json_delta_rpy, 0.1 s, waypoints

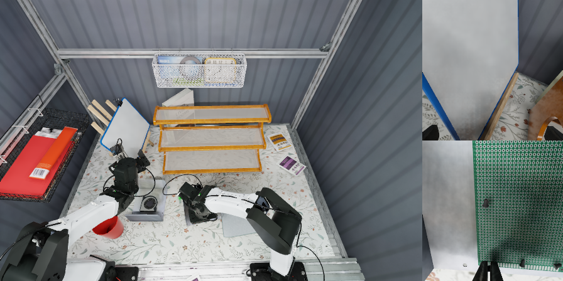R 207 -21 22, 9 10 -99, 20 -98 -8, 4. L 407 269 191, 92 29 -28, 35 -91 21, 92. Camera -79 -46 880, 63 -3 -77, -3 -100 1

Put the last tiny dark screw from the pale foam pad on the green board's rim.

{"right": {"position": {"x": 0.1, "y": -0.2, "z": 4.1}, "rotation": {"roll": 0.3, "pitch": 0.1, "yaw": -0.1}, "grip": 0.00}, "left": {"position": {"x": 0.0, "y": 0.2, "z": 0.2}}}
